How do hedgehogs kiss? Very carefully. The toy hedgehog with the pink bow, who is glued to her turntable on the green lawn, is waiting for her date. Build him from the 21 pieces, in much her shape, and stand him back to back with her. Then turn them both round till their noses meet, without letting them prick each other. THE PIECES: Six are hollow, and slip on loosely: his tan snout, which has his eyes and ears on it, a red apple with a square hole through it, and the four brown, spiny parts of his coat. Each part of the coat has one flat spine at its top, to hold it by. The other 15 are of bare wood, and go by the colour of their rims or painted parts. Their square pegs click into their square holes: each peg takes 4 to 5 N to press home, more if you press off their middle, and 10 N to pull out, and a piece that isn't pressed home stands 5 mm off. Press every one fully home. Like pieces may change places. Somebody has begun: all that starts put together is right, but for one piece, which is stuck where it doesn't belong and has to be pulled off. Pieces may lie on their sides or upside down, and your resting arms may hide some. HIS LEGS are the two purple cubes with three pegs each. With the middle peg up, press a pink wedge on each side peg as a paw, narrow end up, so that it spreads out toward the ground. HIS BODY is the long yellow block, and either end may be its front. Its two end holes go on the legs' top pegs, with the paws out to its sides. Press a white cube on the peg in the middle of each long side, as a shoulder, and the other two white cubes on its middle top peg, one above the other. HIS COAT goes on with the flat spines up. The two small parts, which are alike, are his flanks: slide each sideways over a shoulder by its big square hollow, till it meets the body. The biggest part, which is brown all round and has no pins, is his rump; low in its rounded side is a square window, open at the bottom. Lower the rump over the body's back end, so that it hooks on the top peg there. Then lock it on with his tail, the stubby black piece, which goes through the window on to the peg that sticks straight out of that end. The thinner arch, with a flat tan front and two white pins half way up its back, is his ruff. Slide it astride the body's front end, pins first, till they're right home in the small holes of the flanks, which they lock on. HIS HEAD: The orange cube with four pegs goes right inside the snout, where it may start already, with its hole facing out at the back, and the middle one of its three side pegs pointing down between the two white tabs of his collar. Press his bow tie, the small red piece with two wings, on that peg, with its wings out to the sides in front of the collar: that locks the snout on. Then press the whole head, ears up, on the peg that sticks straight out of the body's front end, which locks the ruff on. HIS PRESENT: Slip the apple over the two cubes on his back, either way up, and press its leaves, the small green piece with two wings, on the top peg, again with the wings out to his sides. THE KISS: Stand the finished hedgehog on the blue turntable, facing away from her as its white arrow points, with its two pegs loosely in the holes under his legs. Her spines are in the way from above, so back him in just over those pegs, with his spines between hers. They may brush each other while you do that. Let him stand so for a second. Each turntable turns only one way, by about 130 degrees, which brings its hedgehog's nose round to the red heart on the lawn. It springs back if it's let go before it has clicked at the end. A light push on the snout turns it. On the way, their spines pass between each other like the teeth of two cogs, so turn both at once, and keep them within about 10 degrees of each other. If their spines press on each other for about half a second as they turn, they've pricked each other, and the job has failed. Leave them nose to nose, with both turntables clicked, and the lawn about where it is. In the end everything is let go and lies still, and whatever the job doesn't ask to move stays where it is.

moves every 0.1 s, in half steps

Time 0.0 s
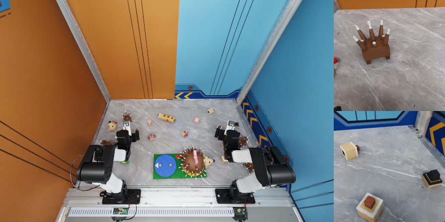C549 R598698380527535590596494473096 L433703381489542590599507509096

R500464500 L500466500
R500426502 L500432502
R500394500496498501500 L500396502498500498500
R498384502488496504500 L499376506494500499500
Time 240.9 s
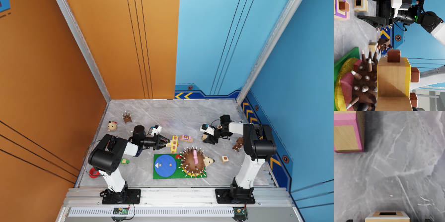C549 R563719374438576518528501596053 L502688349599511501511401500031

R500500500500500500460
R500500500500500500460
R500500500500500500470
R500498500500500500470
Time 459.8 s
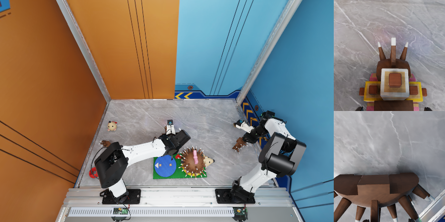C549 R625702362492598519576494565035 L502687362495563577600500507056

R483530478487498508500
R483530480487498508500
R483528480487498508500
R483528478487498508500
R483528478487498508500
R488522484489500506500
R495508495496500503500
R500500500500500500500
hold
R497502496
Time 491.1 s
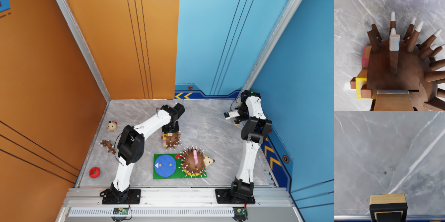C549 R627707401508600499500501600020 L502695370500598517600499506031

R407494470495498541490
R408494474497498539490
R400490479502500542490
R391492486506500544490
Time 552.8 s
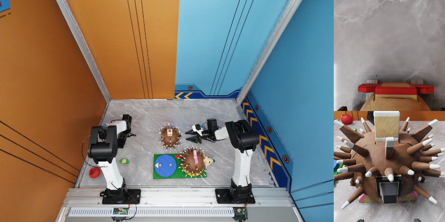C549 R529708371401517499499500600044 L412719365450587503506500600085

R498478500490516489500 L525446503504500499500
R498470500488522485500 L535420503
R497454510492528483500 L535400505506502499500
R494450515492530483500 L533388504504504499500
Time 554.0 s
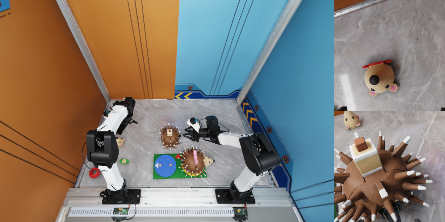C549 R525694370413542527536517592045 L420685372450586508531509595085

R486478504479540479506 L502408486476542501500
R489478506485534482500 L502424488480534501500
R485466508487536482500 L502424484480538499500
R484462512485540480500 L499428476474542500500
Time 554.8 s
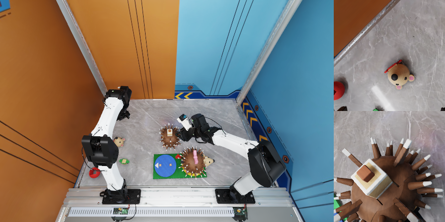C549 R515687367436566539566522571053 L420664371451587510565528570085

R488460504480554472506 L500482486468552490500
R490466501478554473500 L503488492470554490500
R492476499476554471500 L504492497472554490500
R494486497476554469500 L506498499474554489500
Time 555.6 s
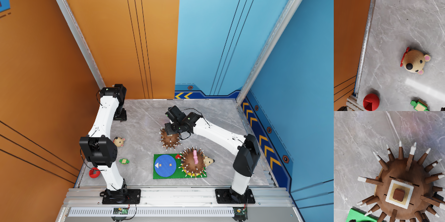C549 R501676366471586541593516533057 L418662369458591508590539521085

R507510491477552463500 L507498509480556489500
R517536492476552459500 L507498509480556489500
R534560499481542462500 L507498509482556488500
R539564507488530469500 L505498507482556488500
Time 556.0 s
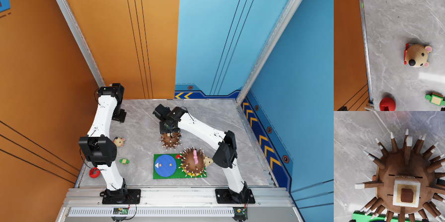C549 R499681366491594534599505512057 L418662370462592508592539493085

R539530505496518482500 L507496507484558488500
R525492507505510493500 L507496509484558488500
R519482507507506495500 L508496511486558490500
R519484507507506495500 L508496513486558490500
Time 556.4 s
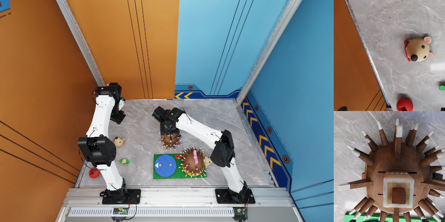C549 R500684365495595531600502509057 L417662370465593509588536469085

R517484508507504495500 L508496511486558490500
R517482510508504497500 L508496513488558489500
R517482510508504497500 L508496511488558487504
R517482510508504497500 L508498513488558487500
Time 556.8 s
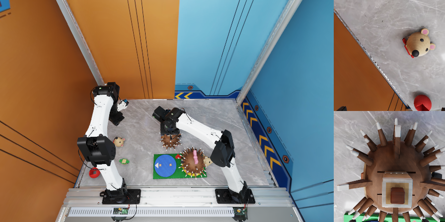C549 R501684365495595531600502508057 L416662371469595509575530441087

R515484508507504495500 L508502513490558487500
R515482508507504495500 L510508513490560489500
R515482508508504497500 L510516513488560489500
R513482508508504497500 L510526513488560489500
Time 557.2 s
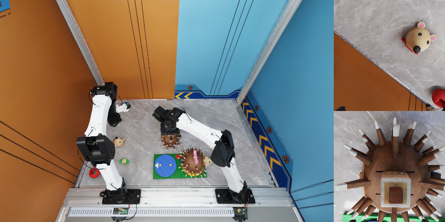C549 R501684365496595531600502508057 L415663371472596509556524421088

R513482508508504497500 L510544511488558487500
R513482508508504497500 L510558511488558487500
R513482508508504497500 L511570507488556487500
R513482508508504497500 L513572506492556489500
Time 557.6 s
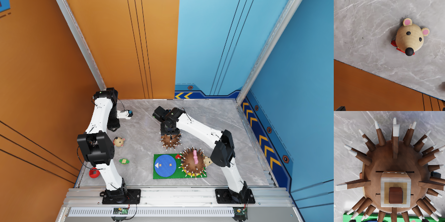C549 R501684365496595531600502508057 L415676370476597502534510406088

R513482508508504497500 L513546508500542488500
R511482509508502497500 L513540506503540490500
R509484507508502499500 L512540502505540489500
R505484505 L514538496503534490500
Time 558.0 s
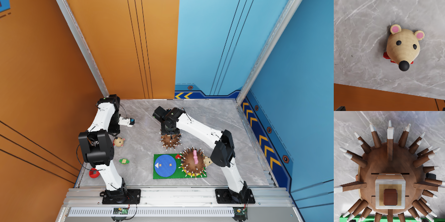C549 R502684366498595532600499507057 L415687368477597499515502401088

R503484504 L513536494502532488500
R502486502 L514526498505528489500
R502486502 L514524496507526489500
R502486502 L514518496507524489500
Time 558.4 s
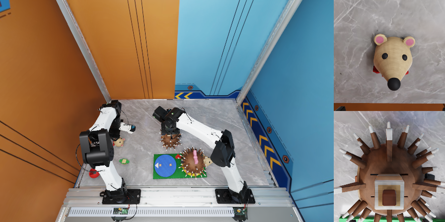C549 R502684366499594533600499507057 L415695365477597497501497400088

R502486502 L514508500509518489500
R502488502 L511504507509512489500
R500490502 L511502507511508488500
R500492502 L511504507509506489500
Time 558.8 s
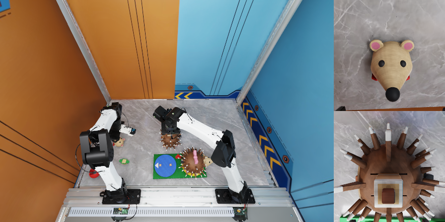C549 R503683366498594534600500507057 L415698365477597498495497400088

R500494502 L510506503509504489500
R500494502 L509504505509504489500
R500494502 L509506505509502489500
R500494502 L509500505509502489500
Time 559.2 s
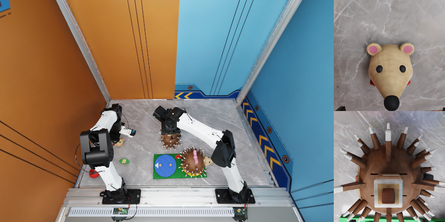C549 R503683366498594534600500507057 L415701365477597498494496400088

R500494502 L511496507509502489500
R500494502 L513492504509502489500
R500494502 L513490504506500487500
R498496502 L512490502506500487500
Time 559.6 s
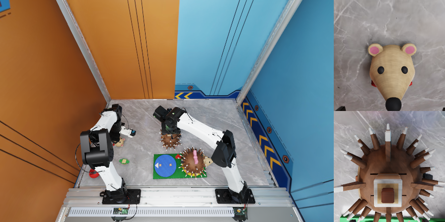C549 R503682366498594534600500507057 L415701365477597499493497400088

L512490502506500487500
L512490502506500487500
L514490502506500487500
L514490502507500489500
L514490502507500489500
L514490502507500489500
L514490502507500489500
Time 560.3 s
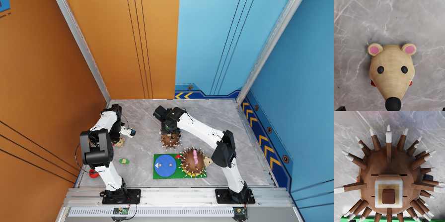C549 R502682366498594535600500507057 L415701365477597499493497400088

L514490502507500489500
L512490502507500489500
L508490503505500491500
L504494501503500495500
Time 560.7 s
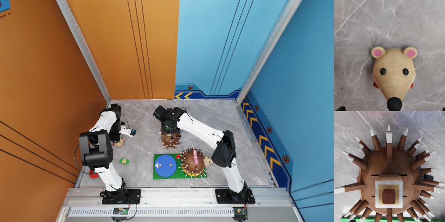C549 R502682366498594535600500507057 L416700365481598501493500400088

hold
hold
hold
R501528510 L496524499
R501552520 L492548499
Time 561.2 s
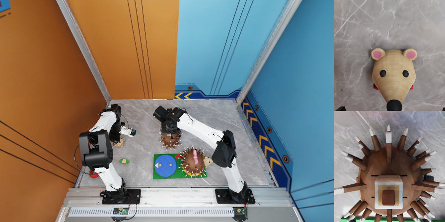C549 R503684366498594534600500506057 L416702365482598501493500400088

R500564526 L490558499
R494554527 L489556508
R487542522 L490554514
R486540516 L492554513
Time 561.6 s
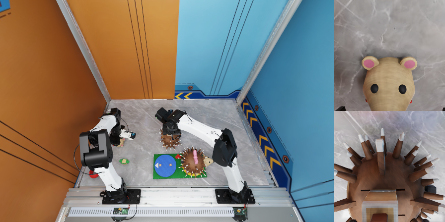C549 R504690370498593535600501505057 L415708364481598502494501400088

R487538512 L493552509
R491540509 L495546507
R493536507495496497500 L495540505
R495534505495496495500 L494538503
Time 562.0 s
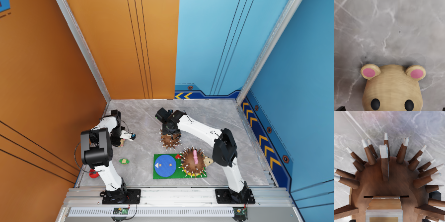C549 R503691371496593537600502505057 L414713365481598503493502400088

R496532501493496495500 L496540501
R494534501493496495500 L496540501494500499500
R494534501493496495500 L498538500494500497500
R494534501493496495500 L498532498494500499500
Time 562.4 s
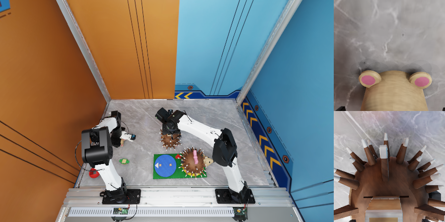C549 R503691371496593537600502505057 L413716365481598503493502400088

R494532501493496495500 L498524498
R494534501493496495500 L499522496
R494528501495498497500 L499520496494502499500
R494520501 L499522494494502499500
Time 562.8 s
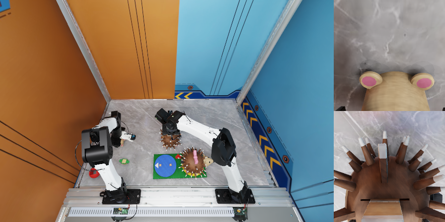C549 R503693371497593536600501505057 L413716366481598503493502400088

R494516501 L499520494494500499500
R494516501 L499520494494500499500
R496516501 L499520496494500499500
R496516499 L501520496494500499500
R496516501 L499520496494500499500
R496516499 L499520496494500499500
R496516499 L499520496494500499500
R496516501 L501520494494500499500
R496516501 L499520494494500499500
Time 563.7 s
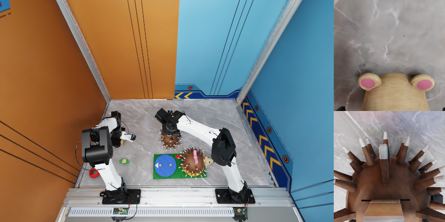C549 R503693371497593536600501505057 L413716365482598503493502400088

R496516499 L499516496
R496516499 L499514496
R496516499 L499514496
R496516499 L499514496
R496516501 L501514496
R496516501 L501514496
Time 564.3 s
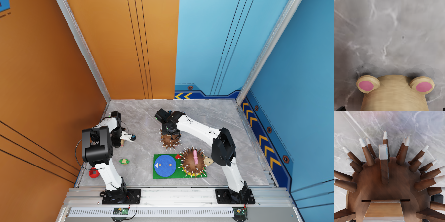C549 R503693371497593536600501505057 L413717365482598502493501400088

R496514499 L500512498
R496512499 L500508498
R496510499 L500508498
R496510499 L500508498
R496510499 L500508498
R496510499 L500508498
R496510499 L500508498
R496510499 L500506498
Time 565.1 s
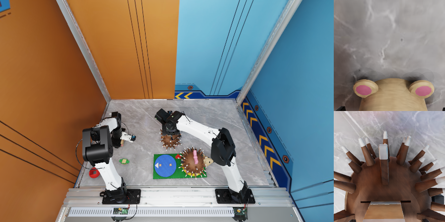C549 R503694371498593536600500505057 L413718365482598501493500400088

R496510499
R496506499
R496506499
R496506499
R496506499
R496506499
R496506499
R496506499
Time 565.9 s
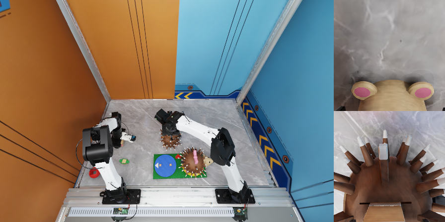C549 R503695371498594535600500505057 L413718365482598501493499400088

R498502498
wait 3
R494496497
R491496495
R491496495
R496496499
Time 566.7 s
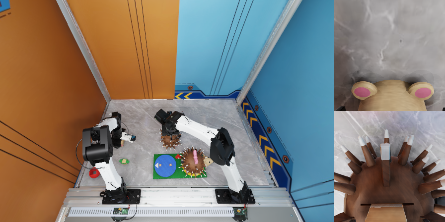C549 R503695371498594535600500506057 L413718365482598501493499400088

R498496498
R497496496
R497496496
R497496496
R497496496
R498496498
R498496498
R497498496
R499500496
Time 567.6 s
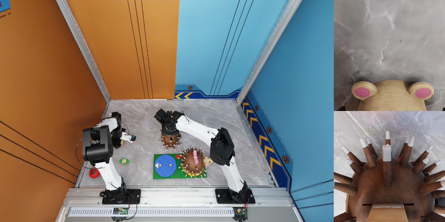C549 R502695371497594535600500506057 L413718365482598501493499400088

R499500496
R499500496
R499500496498500498460 L500500500500500500460
R499500496498500498460 L500500502500500500460
R499500496498500498462 L500500502500500500460
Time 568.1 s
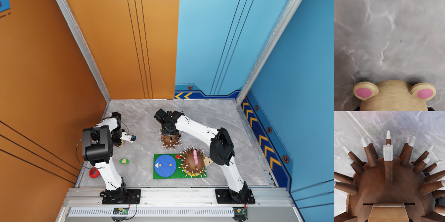C549 R502695371498594535600500506031 L413719365482598501493499400060

R501500496500500500470 L500500502500500500460
R501500496500500500470 L500500502500500500460
R501502496500500500470 L500500502500500500460
L500470500
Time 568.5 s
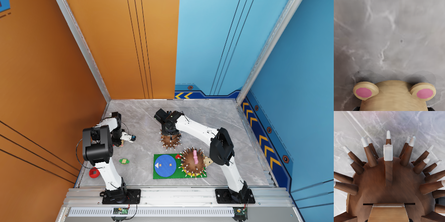C549 R502695371498594535600500506031 L413719365482598501493499400060

L500440500502500498490
R501500496 L500420500
L503404492502498484490
L506392485502498469490
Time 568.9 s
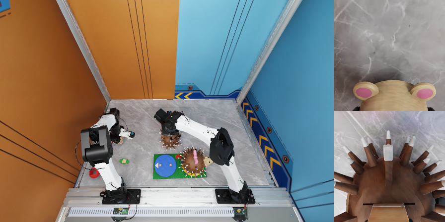C549 R502695371498594535600500506031 L412710367486599502494501400060

L506410481500498470490
R501502496 L521414479499500462490
L541416474496502454490
L568424479497502448490
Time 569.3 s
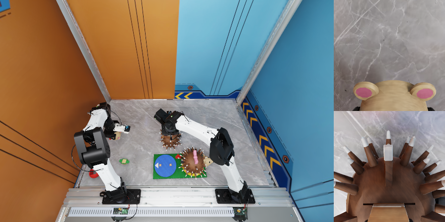C549 R502695371498594535600500506031 L413697368503600504496504400060

L590438482496502444490
L582466477494502454490
L590478480494502454490
L599484487496500452490
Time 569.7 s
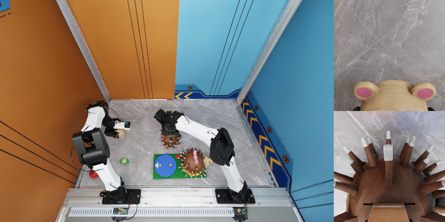C549 R502695371498594535600500506031 L420693367522598503497504400060

L585486490497500460490
L594490491496498456490
L601494488493496450490
L587498486492496457490
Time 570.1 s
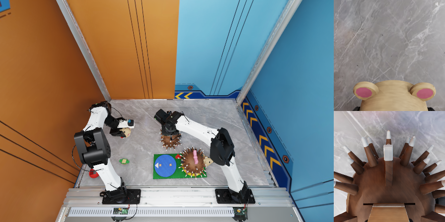C549 R502695371498593535600500506031 L433691368542591504497506400060

L593496489494496454490
L598494493495494450490
L586494492494494458490
L593492498496496454490
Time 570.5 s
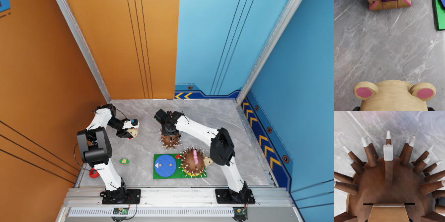C549 R502695371498593535600500506031 L445692367558581503499505400060

L597488501497494450490
L582492497496494456490
L589494498496494454490
L593494502497494450490
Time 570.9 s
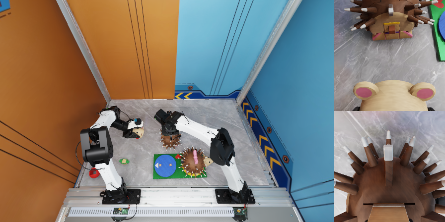C549 R502695371498593535600500506031 L456692367572569504501505400060

L581494501496496456490
L583504501498496452490
L581514505499494448490
L567514501498494456490
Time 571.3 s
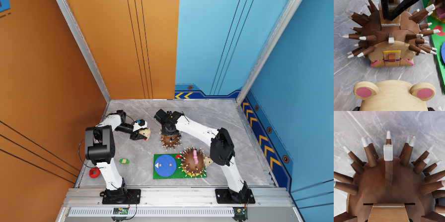C549 R502695371498593535600500506031 L467696367584554504503503400060

L559528506500496454490
L548532510501496451490
L539530505502496457490
L534530501501498460490
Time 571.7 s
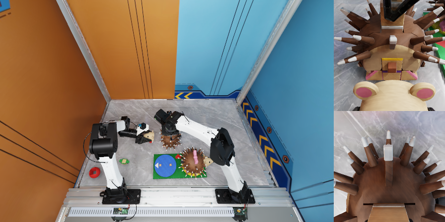C549 R502695371498593535600500506031 L472704368591540505505500400060

L529518504505498461490
L527516504505498463490
L524516499501500466490
L522506497502500471490
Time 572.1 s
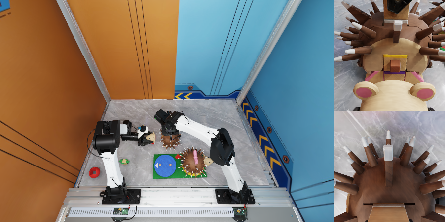C549 R502695371498593535600500506031 L474710369596526507508500400060

L524494499503502477490
L527486494502502484490
L529484494500502486490
L529484492498502488490
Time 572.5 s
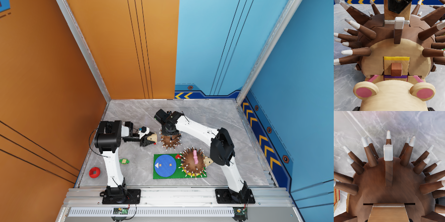C549 R502695371498593535600500506031 L477712369597522508508500400060

L528482496501502490490
L522476499503502492490
L518474498503502492490
L511474494503504492490
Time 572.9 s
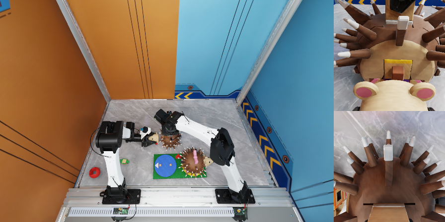C549 R502695371498593535600500506031 L479713369597521508509499400060

L509474493503504492490
L511474490503504492490
L509474493503504492490
L509474491503504494490
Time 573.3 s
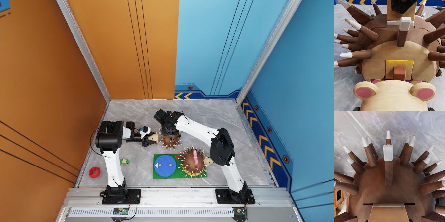C549 R502695371498593535600500506031 L479712370597521508509499400060

L511476490503504494490
L511476488503504494490
L509476489503504494490
L511476488503504494490
